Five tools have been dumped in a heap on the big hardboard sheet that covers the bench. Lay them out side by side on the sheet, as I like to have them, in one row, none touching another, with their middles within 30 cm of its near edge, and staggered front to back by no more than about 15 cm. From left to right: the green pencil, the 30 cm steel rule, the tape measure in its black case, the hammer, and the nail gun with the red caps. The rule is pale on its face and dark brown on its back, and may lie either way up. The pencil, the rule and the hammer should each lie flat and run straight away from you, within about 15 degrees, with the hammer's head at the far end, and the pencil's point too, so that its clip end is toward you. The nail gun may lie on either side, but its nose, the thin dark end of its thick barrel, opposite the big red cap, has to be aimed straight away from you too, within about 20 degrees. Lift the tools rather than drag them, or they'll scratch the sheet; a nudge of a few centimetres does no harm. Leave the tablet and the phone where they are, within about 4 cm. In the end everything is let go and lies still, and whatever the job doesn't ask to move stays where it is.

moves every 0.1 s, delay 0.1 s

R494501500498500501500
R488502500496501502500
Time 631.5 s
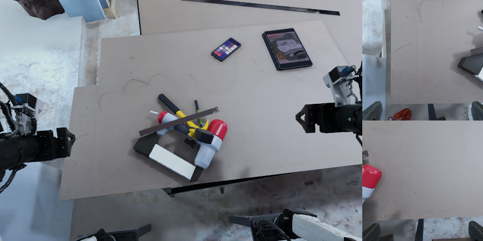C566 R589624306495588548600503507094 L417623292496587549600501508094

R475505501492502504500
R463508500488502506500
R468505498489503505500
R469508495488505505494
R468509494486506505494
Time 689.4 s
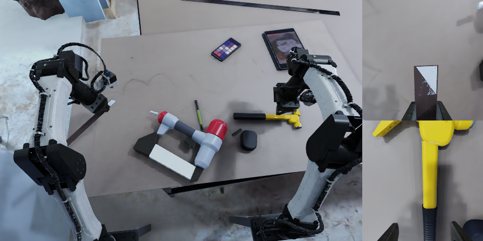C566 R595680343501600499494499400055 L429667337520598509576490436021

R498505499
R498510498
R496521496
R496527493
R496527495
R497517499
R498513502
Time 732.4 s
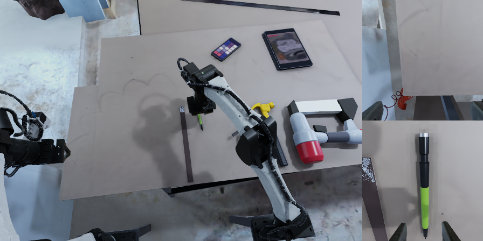C566 R516691341500600501599500515038 L399653289498598519600500508092

R499514503499500500500
R499513502
R499510503
R499509502
R499510503
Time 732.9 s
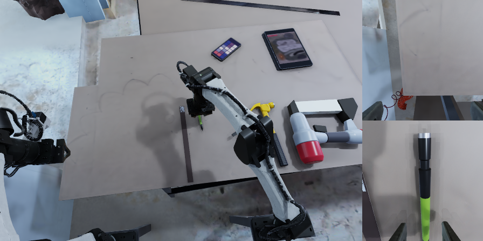C566 R516694342500600500599500515038 L399653289498598519600500508092

R500513502
R500513501500500500500
R500510502
R499506503
R499506502
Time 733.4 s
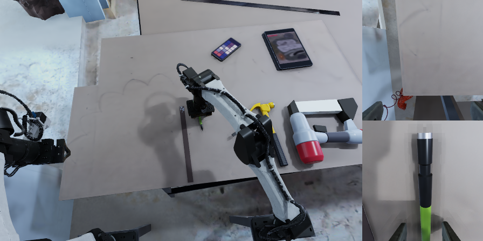C566 R516697342500600500599500515038 L399654290498598519600500508092

R500506501
R500504501
R500504501
R500504501
R501504500
R501504500
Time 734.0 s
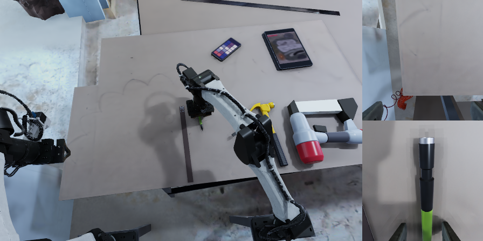C566 R516698342500600501599500515038 L399654290498598519600500508092

R501503500
R501503499
R501503499
R501503499
R501503499
R501503499
R501503499
R501503499
R501503499
R501502499
R501502499
R501502499499500499462
R501502499499500499462
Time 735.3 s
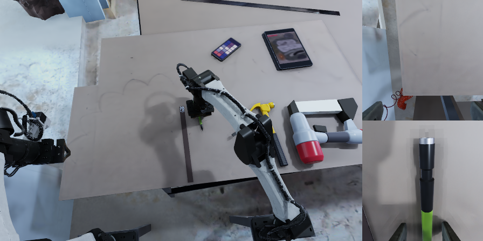C566 R516698342500600501599500515013 L399654290498598519600500508092

R501502499499500499485
R501502499499500500491
R501502499499500500491
R501502499499500500491
R500499498
R500495499
R500486499500500501491
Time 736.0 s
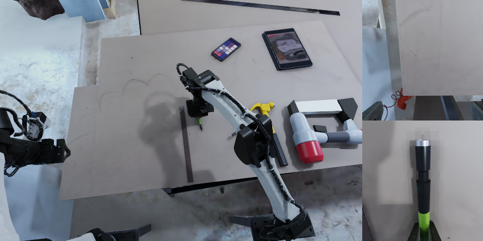C566 R516698342500600501599500515010 L399654290498598519600500508092

R500477499501500501491
R500468499503500502491
R500459499504500503491
R501460499503500503491
R500458500504500503491
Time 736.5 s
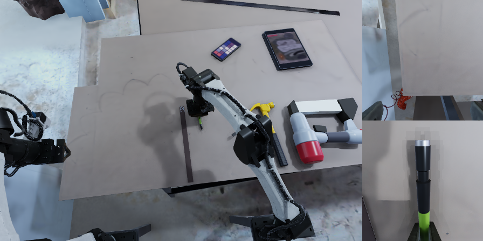C566 R516696342501600500599499515010 L399654290498598519600500508092

R499460501505500504491
R500468499503500503491
R501471498503500502491
R500471498503500502491
R499471499503500503491
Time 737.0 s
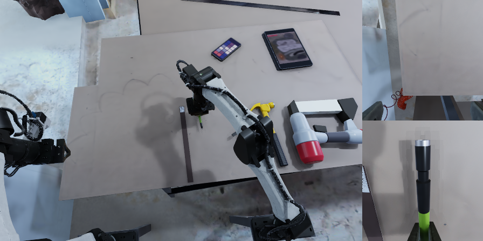C566 R516693342500600501599500515010 L399654290498598519600500508092

R500471500503500503491
R499471501504500503491
R498473502504500503491
R498480502503500503491
R499491501
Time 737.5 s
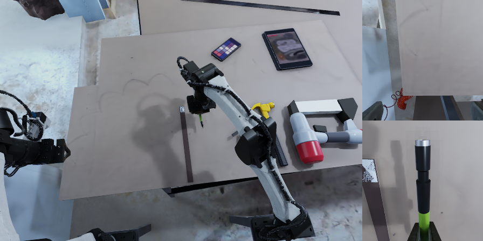C566 R516685342497600505599502515010 L399654290498598519600500508092

R500503498
R500508498
R500508498
R499507499
R499507499
